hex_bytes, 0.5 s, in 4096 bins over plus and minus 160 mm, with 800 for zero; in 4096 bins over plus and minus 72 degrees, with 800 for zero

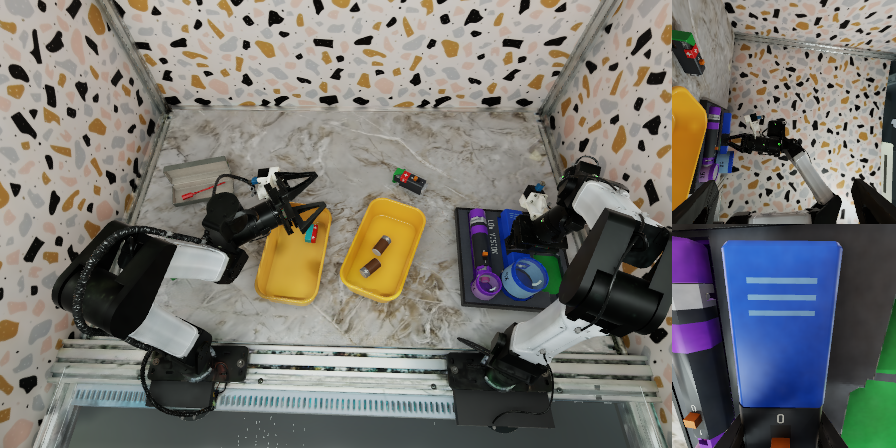R 398 783 389, -16 98 10, 98 17 -9, 44. L -55 634 441, 88 -6 48, -13 -99 10, 89. Camera 842, -2 87 50, 100 2 0

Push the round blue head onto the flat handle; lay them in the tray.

85281C84880082D805AF18008008008008008000CB
